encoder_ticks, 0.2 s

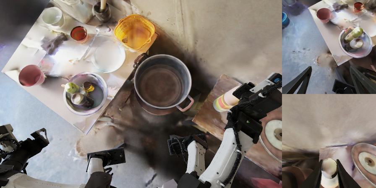R joints -47 57 51 -23 6 0, 215 -489 259, 50 -71 -50, -79 -61 6, 33. L joints 68 66 78 -73 29 40, 165 429 279, 60 21 -77, 35 -94 1, 94. Camera 131 -33 826, 23 1 -97, -16 -99 -5
1512,2699,2625,1781,2122,2045,33,2827,2799,2931,1215,2375,2508,94

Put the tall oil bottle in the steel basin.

1516,2699,2742,1765,2133,2046,0,2827,2799,2931,1215,2375,2508,94
